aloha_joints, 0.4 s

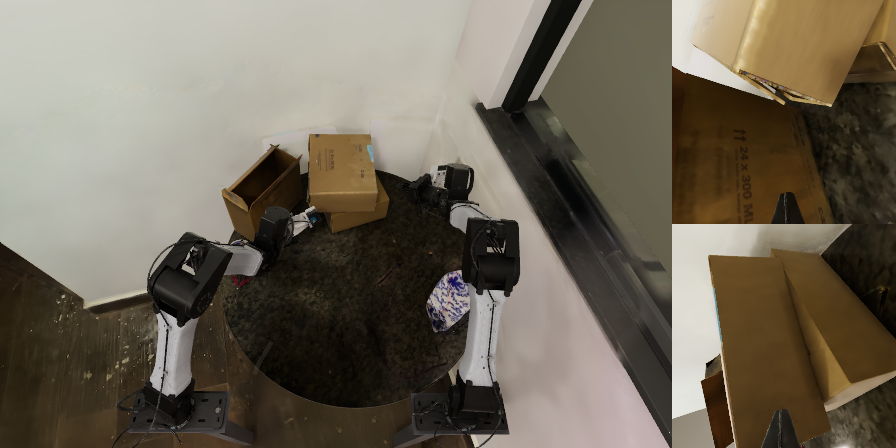R joints -3 139 94 8 -45 60, 596 -223 173, 60 68 -42, -26 -33 -91, 0. L joints -27 124 62 31 -14 50, 501 99 157, 85 -17 -50, -52 -43 -74, 0. Camera -116 -15 1114, 53 -2 -85, 0 -100 2
[-0.474, 2.160, 1.088, 0.533, -0.240, 0.875, 0.00, -0.057, 2.421, 1.644, 0.140, -0.791, 1.053, 0.00]

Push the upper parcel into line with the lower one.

[-0.407, 2.251, 1.170, 0.660, -0.009, 1.102, 0.00, -0.024, 2.579, 1.777, 0.336, -0.816, 1.242, 0.00]
